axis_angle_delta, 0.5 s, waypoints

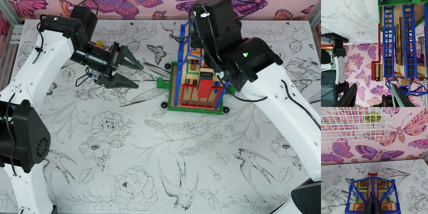R 459 -122 333, 86 -8 -51, -9 -100 0, 5. L 375 67 219, -17 -85 -49, 98 -20 1, 54. Camera 3 2 866, 40 0 -92, 0 -100 0

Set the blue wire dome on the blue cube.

right position: 0.0 0.1 -0.4; rotation: 0.62 0.02 0.79 0.3; gripper: 0.0
left position: 0.0 0.0 0.0; gripper: 5.5
